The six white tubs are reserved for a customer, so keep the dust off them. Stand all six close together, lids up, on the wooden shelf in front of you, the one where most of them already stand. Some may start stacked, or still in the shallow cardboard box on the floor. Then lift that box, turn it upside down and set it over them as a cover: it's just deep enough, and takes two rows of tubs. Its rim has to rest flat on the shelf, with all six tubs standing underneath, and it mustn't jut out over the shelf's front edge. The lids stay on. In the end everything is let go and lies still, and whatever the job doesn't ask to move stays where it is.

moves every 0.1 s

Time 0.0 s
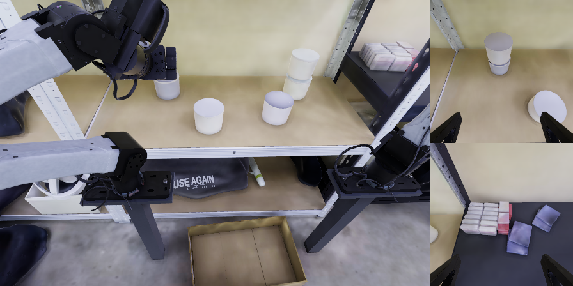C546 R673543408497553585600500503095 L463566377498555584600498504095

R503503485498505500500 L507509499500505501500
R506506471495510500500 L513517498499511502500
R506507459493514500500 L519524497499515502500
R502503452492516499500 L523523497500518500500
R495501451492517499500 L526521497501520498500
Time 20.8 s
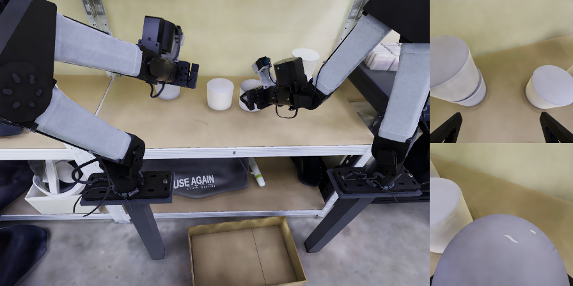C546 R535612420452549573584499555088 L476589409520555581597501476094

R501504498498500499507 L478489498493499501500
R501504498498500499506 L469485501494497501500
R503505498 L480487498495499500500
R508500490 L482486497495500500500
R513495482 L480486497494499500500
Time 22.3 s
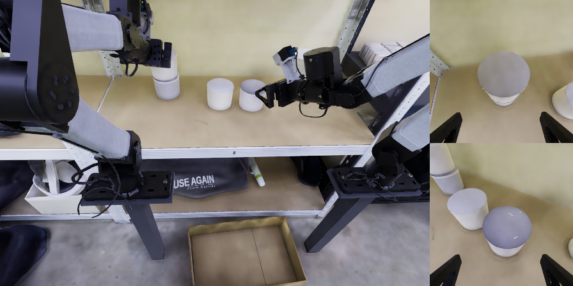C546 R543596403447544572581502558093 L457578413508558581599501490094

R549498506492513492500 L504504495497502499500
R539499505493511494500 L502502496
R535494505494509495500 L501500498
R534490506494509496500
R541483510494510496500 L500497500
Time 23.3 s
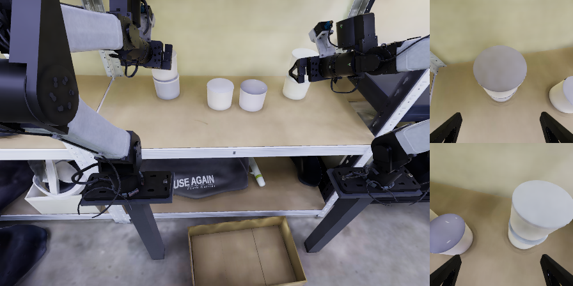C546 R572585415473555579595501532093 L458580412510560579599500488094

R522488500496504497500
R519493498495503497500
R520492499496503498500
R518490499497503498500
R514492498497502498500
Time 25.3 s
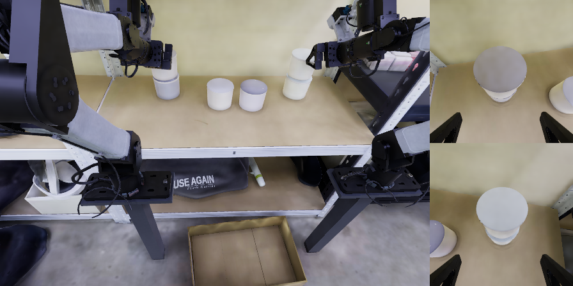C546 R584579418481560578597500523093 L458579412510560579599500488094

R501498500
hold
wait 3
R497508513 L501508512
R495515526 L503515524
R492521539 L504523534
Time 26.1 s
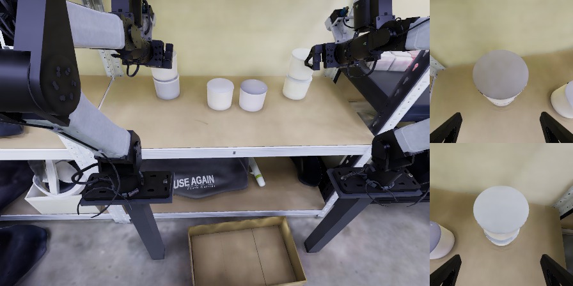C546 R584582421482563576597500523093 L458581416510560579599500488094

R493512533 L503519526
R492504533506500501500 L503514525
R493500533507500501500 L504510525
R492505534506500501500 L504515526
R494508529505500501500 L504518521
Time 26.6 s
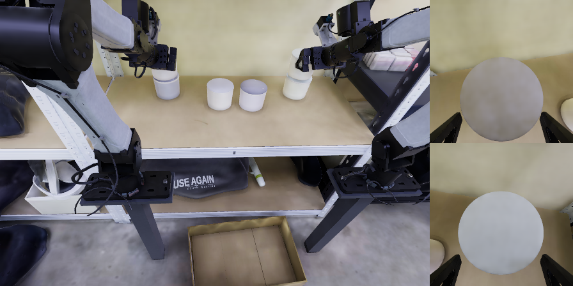C546 R581589430482564575597500523093 L459588425510560579599500487094

R495506525505500501500 L504515518
R495502523505500501500 L503511516
R495501521505500501500 L503510513
R496502518504500501500 L502511510
R496503516504500501500 L502513509
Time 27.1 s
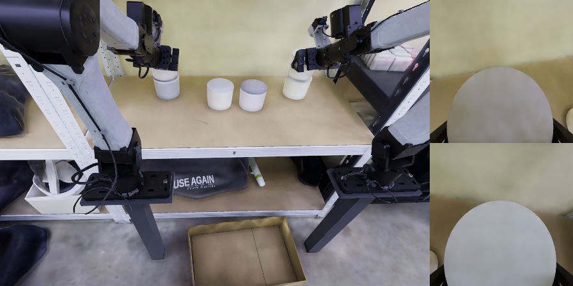C546 R580591436482563576597500523093 L460590430511558580599500486094

R496504515503500501500 L501514508
R497504515503500501500 L501515508497499500500
R497503514503500501500 L500513506497499500500
R497502511503500501500 L500512505497499500500
R497501509 L500511502
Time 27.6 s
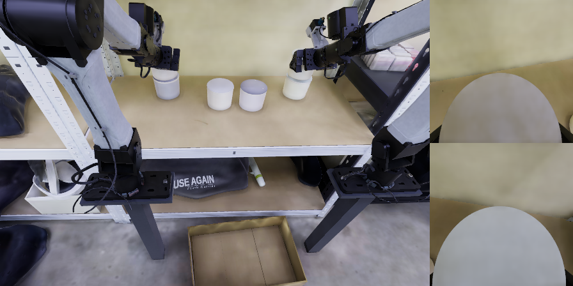C546 R580593438482562576597500523093 L460591432511558581599500486094

R498501508 L500511501497499500500
R498501507 L500512500497499500500
R498502507 L500512500497499500500
R498502507 L500511500497499500500
R498502505 L500507499
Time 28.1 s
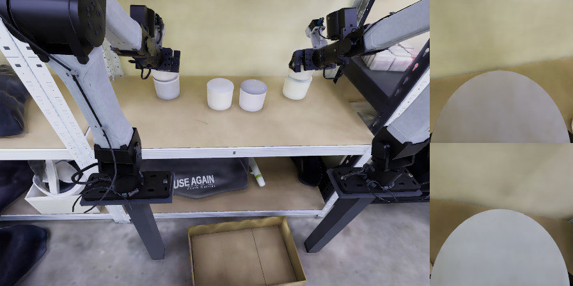C546 R579593439482561577597500523093 L460593433511560579599500486094

R499499504 L500503499
R499498502
hold
hold
hold
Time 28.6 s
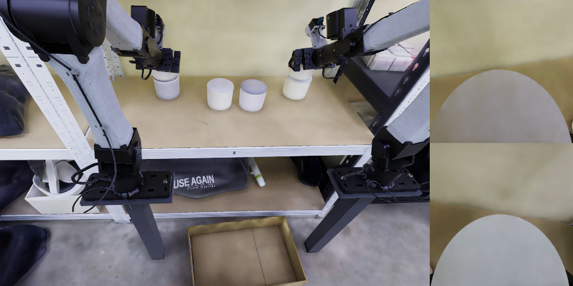C546 R579593440482560578597500523093 L460593433511560579599500487094

hold
hold
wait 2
R500501499499500500478 L500501499500500500478
R500501499499500500478 L500501499500500500478
R500501499499500500484 L500501499500500500485
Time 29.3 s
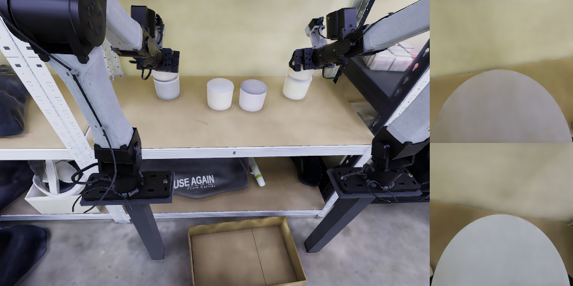C546 R579593440481560578597500523089 L460593433510560579599500487088

R500501499499500500484 L500501499500500500485
R500501499499500500484 L500501499500500500485
R500493499 L500493499
R500485499 L500485499
R500486499 L500485499
R500486500 L500486499
R500487500 L500486500
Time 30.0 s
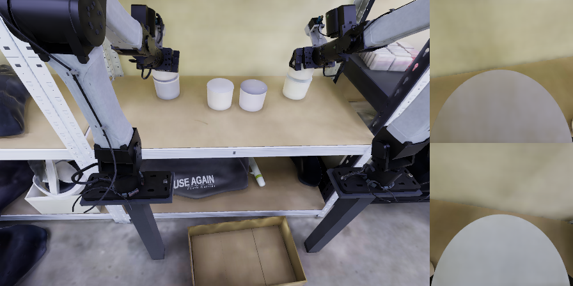C546 R579592440482562576597500523089 L460593433510561579599500487088

R500487500503500501490 L500486500
R500487501503500501490 L500486500
R500487501503500501490 L500486500
R500487500503500501490 L500487500
R500487501503500501490 L500487502
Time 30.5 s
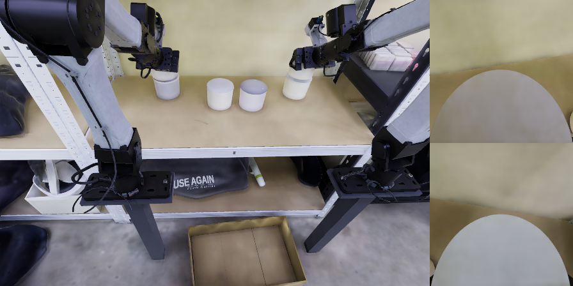C546 R579592439482563575597500523089 L460593431510563577599499487088

R500488502504500501490 L500488504504500500490
R500489504504500501490 L501488506504500500490
R500490505504501501490 L501489506504500500490
R500492505504501500490 L501490506504500500490
R500492505504501500490 L500493504503500500490
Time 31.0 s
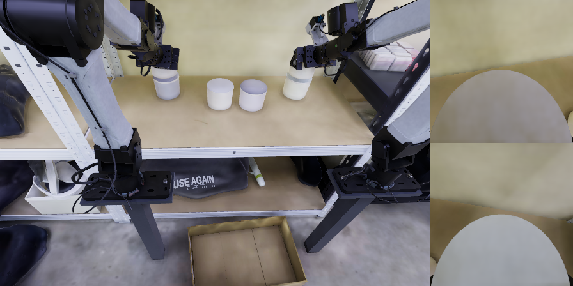C546 R579591439482563575597500523089 L460591432510562578599500487088

R500493504503500500490 L500496503
R500493504503500500490 L500497503
R500494504503501500490 L500497503
R500495504 L500497503
R500496503 L500497503
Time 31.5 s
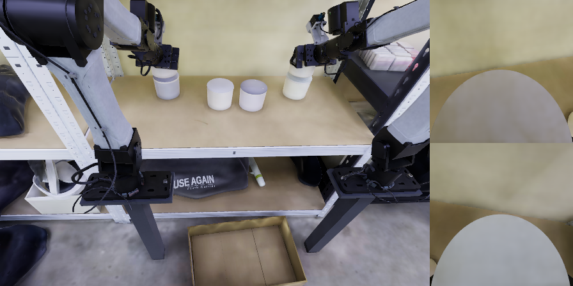C546 R579590440481561577597500523089 L460591432510562578599500487088

R499498502 L500497502
L500498502
hold
hold
R501501500
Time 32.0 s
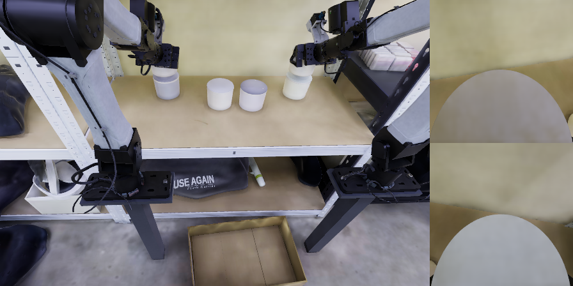C546 R579589440481561577597500523089 L460590433510561579599500487088

hold
hold
hold
hold
hold
L508500487500503500490
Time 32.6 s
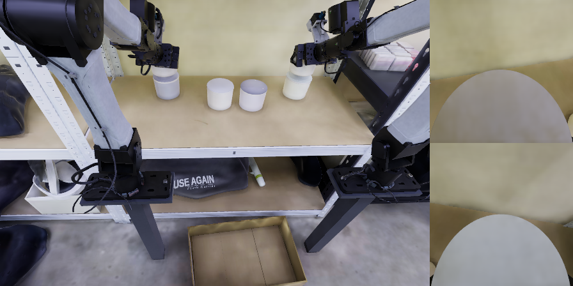C546 R579589440482560578597500523089 L460590433510561579599500487088

R500502499 L517500475500507500490
R500502499 L525501463500510500490
R500502499 L528509454497512500490
L527518452494512501490
R500502499 L526523451492513502490
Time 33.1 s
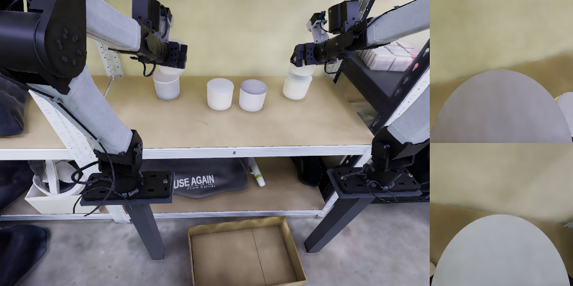C546 R579589440482560578597500523089 L470583423519554582597501477088

L526526448491513502490
R500502499 L526527447490513502490
L525527447490513502490
L524528448490513503490
L523529448490512503490
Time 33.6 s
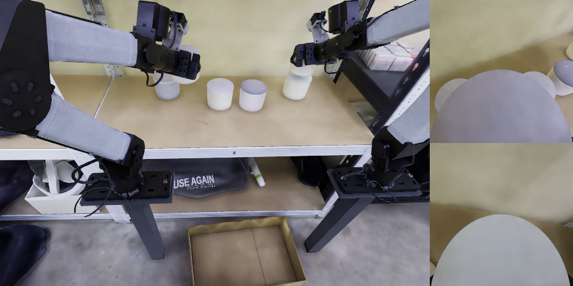C546 R579589440482560578597500523089 L482581407533552579592501460088

L522531449489512504490
L520531450489510504490
L517532451489509505490
L516532452489508505490
L517542461489506506490
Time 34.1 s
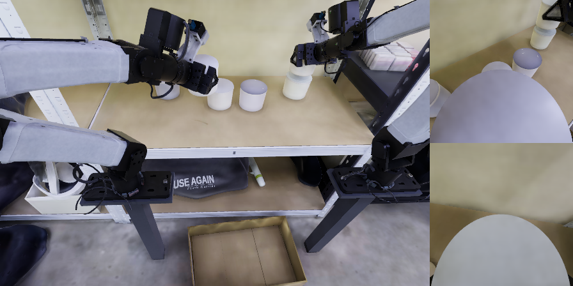C546 R579589440482560578597500523089 L496580391548552571582501443088

L519551470490505507490
L517555479490503507490
R492501486500496500490 L514555496493500506490
R485501473500493500490 L513550510496497503490
R478501461500489500490 L513548519498496501490
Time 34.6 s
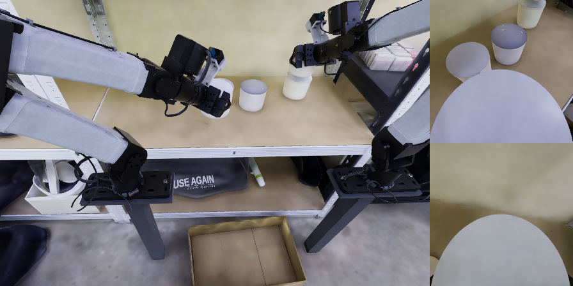C546 R578589438481560578597500524089 L504595385550560563578501437088

R484502468499491500490 L508534514500497500490
R484505468498491500490 L506529512
R483510463496490499490 L505528513501498498490
R478514453495488498490 L505538514
R484513463495490498490 L499535507
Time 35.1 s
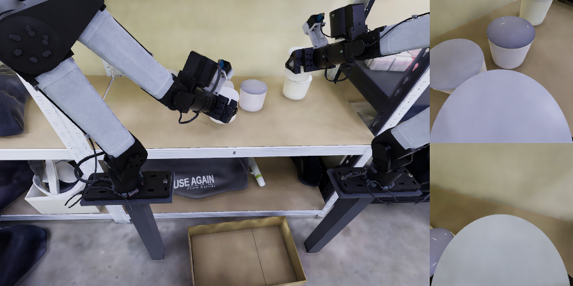C546 R569585424470557577593500536089 L511606392549560563579500438088

R486513464495491498490 L494528503
R485515462495490498490 L492521502
R481517453494488497490 L492524501
R487516463494491497490 L489527497497500503490
R489515465495492497490 L489525494496500504490
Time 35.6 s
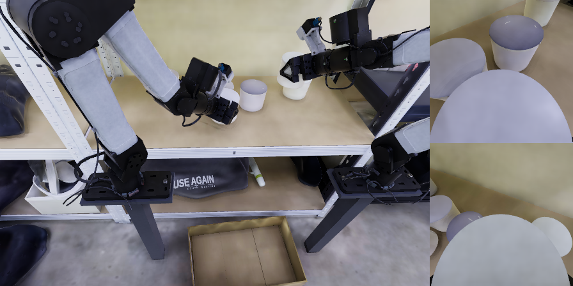C546 R562584413460556573588500548089 L512608395550557566580500439088

R488517462494492497490 L489521492496500504490
R484518454494490496490 L489520492496500504490
R490517465494493496490 L489522492495500504490
R494518468495495496490 L489522491495500504490
R494520466495495495490 L489520492495501504490
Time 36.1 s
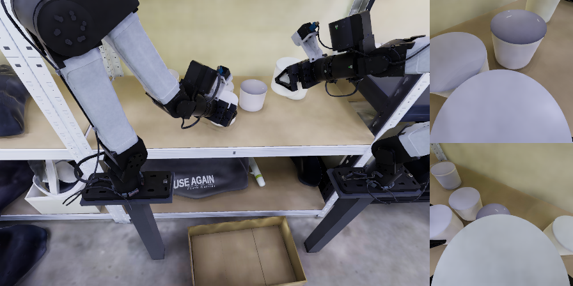C546 R555583401451555567581501559089 L511610395549557566580500440088

R489520458495493495490 L492514494496501503490
R494518468495495495490 L497506497
R493526478495497495490 L501503498
R489536484495498494490 L501502497
R483541483496497494490 L501502498
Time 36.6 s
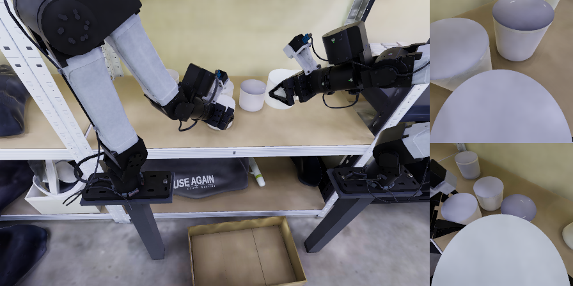C546 R547588387444558559573501568089 L509613394548560564580500440088

R480543496497498496490 L500501499500500501514
R483540511 L500501499500500501507
R482538521502503501490 L500501499500500501506
R489525517503503502490 L498504498
R490523519503503503490 L491498489
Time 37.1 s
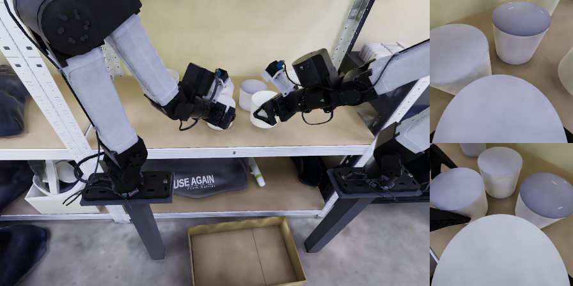C546 R539603388445563555571500571089 L509612394549558565580500440094

R490524521504503504490 L484490480
R492528519503502502490 L482488477498500502500
R497526513 L477491471496500504500
R500518510 L472498466493500507500
R501512508 L473507467491499508500
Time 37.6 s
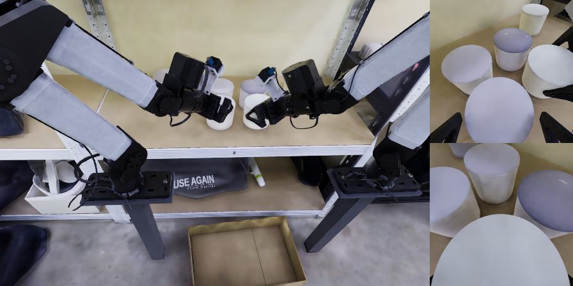C546 R535610395445560558573501568089 L505598389554550568579499438094

R503511503 L471506466491499508500
R504511498 L468510464490498510500
R505511497 L469512469490497510500
R506513496499499497490 L464519488491492509500
R506515495498499496490 L459528508491487509500
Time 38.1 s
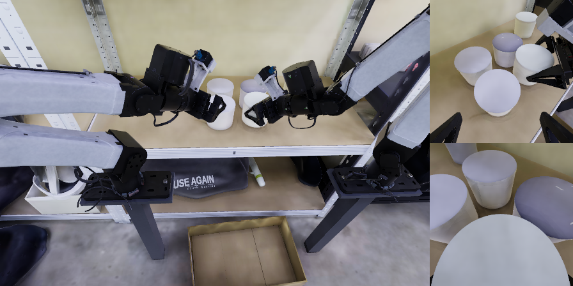C546 R535610396445558560574501568089 L498592381553550568579499439094

R506513496498499497490 L457527517492485507500
R504508497 L459524519494486505500
R502503499 L464521518496489503500
R501502499 L469517518497491502500
R501502499499500499514 L471512521499491500500
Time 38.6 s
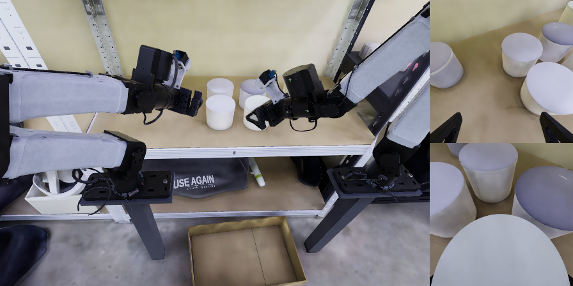C546 R536612395445559559573500568089 L481598392534555576591501459094

R501502499499500499506 L473507523501491499500
R501502499499500499505 L475505523502492498500
R509498491 L474504524503491498500
R516493483498500497500 L473503526504491498500
R520489478497500497500 L474502525504491498500
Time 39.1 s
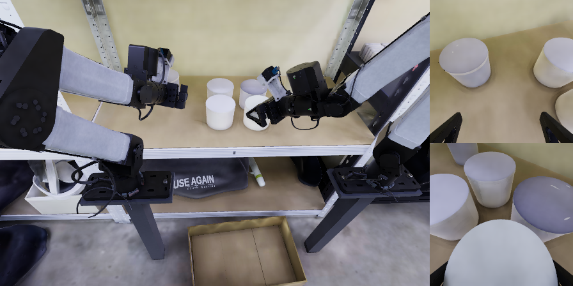C546 R537607395443555561573501568093 L468601402521555581597501475094

R524490473496500496500 L473501526505490498500
R527495469494500493500 L472497529506490498500
R529503468493500491500 L473495529506490498500
R533503468493502491500 L483492522506494499500
R537504467492503490500 L494486516506498499500
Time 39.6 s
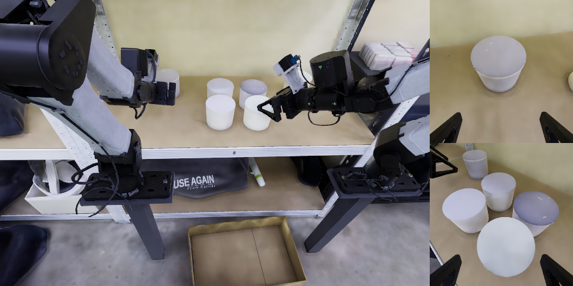C546 R542595386438550560570502571093 L458604409510553584599500488094

R534508471492503489500 L500485510505500499500
R536511491493511490500 L500490507503500499500
R538515509493518491500 L500493505
R540512521496524493500 L500494505
R540504528499527497500 L500495504
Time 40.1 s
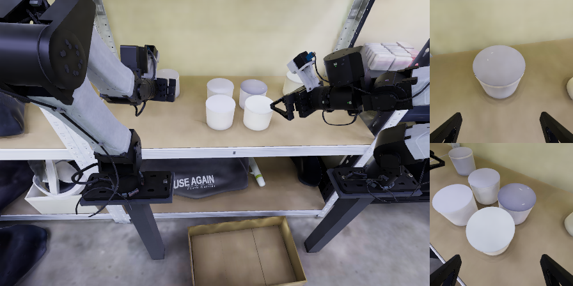C546 R552594387448553567579501561093 L458602411510550586599501488094

R538502530501528499500 L499497502
R538502532502528500500
R536503533504528500500
R534502533506528501500
R534504533507528502500
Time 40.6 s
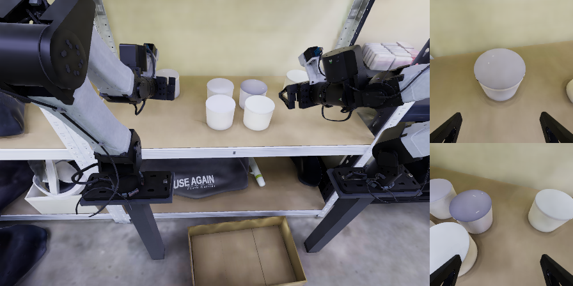C546 R563595399471550581594499535093 L458601411511550586599500488094

R535506533507528502500
R535509531508527502500
R531508527508525502500
R526506521507521502500
R523503518507518502500
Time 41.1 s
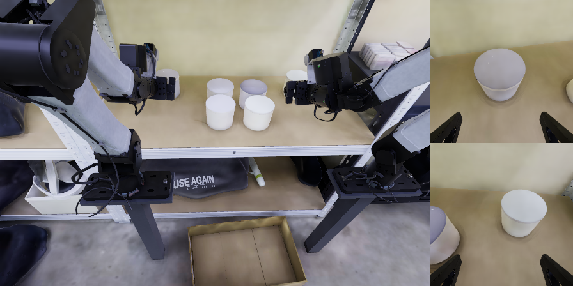C546 R572600411493545589600498509093 L458601411511550586599500488094

R520503514506516502500
R518504511505514501500
R515504508504512500500
R515504506503511500500
R514504505502510500500
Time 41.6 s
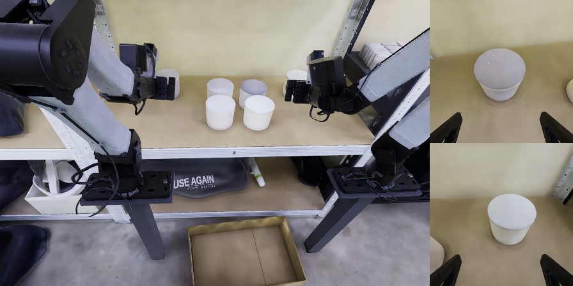C546 R575601415502540592600499498093 L458601411511550586599500488094

R514505505502510500500
R514506505501510500500
R512505504501509500500
R510502502501507500500
R508500501501506500500
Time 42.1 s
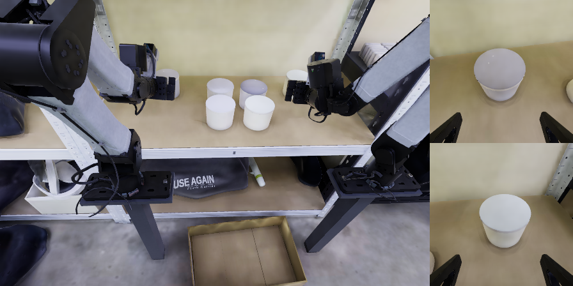C546 R577603417506539592600500494093 L458601411511550586599500488094

R507500500500505499500
R508502499499505499500
R508503499499505499500
R507503499499504499500
R505503499498503498500
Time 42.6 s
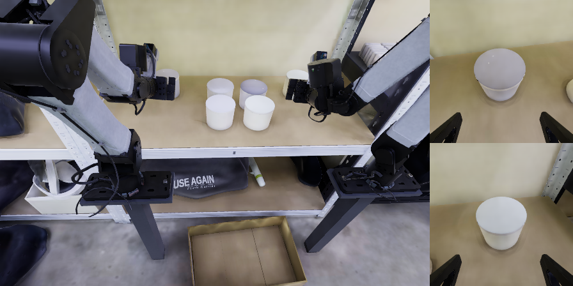C546 R578602417509537592600501490093 L458601411511550586599500488094

R503504499498502498500
R501504499
R500502500
hold
hold
